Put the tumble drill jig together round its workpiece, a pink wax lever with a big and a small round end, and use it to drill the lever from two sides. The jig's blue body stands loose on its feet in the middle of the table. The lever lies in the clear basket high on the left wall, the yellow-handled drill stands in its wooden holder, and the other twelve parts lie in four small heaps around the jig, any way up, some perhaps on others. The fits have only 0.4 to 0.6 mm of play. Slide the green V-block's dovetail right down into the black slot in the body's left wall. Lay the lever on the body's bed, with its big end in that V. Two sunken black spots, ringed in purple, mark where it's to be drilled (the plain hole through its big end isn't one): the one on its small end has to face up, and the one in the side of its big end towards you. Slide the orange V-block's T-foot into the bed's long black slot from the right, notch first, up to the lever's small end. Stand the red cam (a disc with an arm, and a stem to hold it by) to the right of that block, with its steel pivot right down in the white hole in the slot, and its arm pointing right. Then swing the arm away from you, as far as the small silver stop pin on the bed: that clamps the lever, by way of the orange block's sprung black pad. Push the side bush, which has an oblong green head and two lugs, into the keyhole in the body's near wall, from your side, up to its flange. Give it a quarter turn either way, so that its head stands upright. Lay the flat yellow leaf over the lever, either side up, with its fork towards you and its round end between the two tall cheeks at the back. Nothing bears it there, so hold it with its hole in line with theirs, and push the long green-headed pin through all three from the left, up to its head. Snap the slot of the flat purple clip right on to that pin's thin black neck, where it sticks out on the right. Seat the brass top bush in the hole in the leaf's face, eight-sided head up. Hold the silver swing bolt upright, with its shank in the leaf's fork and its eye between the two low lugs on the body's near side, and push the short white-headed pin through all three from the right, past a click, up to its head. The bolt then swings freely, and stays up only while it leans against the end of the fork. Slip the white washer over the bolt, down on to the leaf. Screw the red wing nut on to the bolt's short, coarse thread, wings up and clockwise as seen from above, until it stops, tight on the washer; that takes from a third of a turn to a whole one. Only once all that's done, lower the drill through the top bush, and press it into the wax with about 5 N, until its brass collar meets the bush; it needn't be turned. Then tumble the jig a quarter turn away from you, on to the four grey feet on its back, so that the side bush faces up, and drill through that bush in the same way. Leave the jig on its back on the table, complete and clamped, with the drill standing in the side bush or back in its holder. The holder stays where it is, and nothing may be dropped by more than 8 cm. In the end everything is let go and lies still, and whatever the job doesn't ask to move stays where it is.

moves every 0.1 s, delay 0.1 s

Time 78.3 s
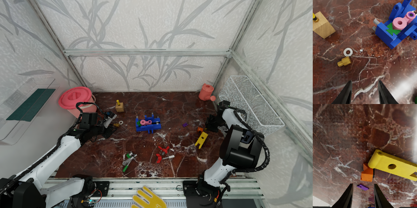C551 R584687347489598516465511407033 L437672342537575556583500445036

R496506499495500502507
R492511500490500503507
R491517499490501503500
R489525496489500503500
R489526491490500503500
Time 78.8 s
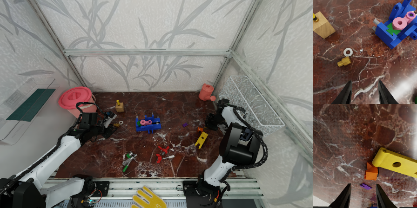C551 R583687350488598514464509407040 L437672342537575556583500445036

R493521491492500503500
R494520492493500502500
R494521492494499502500
R493523493494499502500
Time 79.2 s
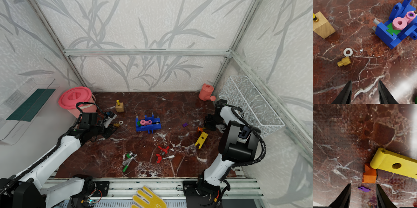C551 R582690350487598512463506407040 L437672342537575556583500445036

R492525492494499502500
R492526491494499502500
R492523491494499502500
R493520491494499501500
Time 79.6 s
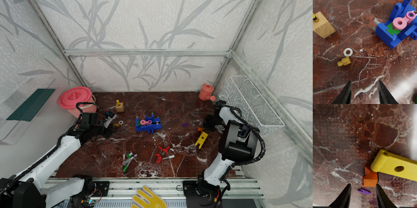C551 R582692350487598512463506407040 L437672342537575556583500445036

R494518492494499501500
R494517491494499501500
R494517490494499502500
R494517490494499502500
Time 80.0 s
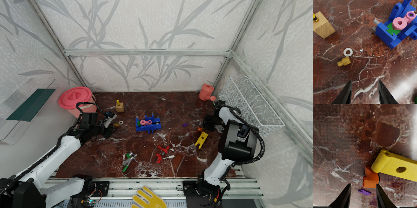C551 R582693350487598512463506407040 L437672342537575556583500445036

R495515490494499501500
R496511493496499501500
R496511493496499501500
R498504496498500501505
R500497499500500500505
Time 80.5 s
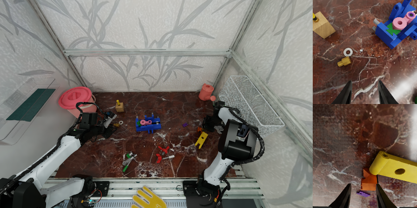C551 R581694350486598511463505407041 L437672342537575556583500445036

R500497496498500501500
R500497493497499501500
R500498490495499502500
R501498491496499502500
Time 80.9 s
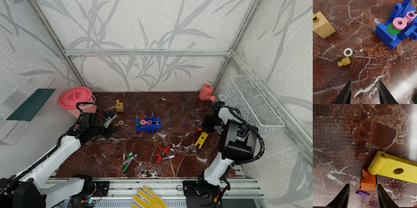C551 R581694349486599509463504407044 L437672342537575556583500445036

R501497494497499502500
R501497497
R502497498
R502497499
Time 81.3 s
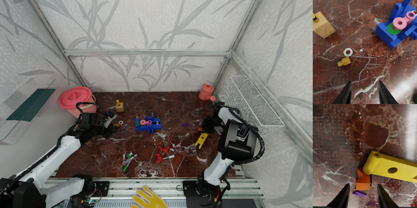C551 R580694347485599507463501407044 L437672342537575556583500445036

R502497500
R502498500
hold
hold
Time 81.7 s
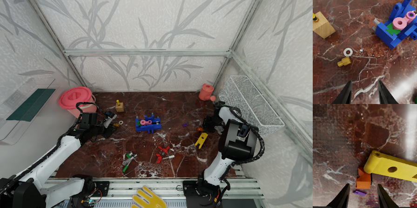C551 R581693347484599506464500407044 L437672342537575556583500445036

hold
hold
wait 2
R500503501500501500494
R500506502500501500494
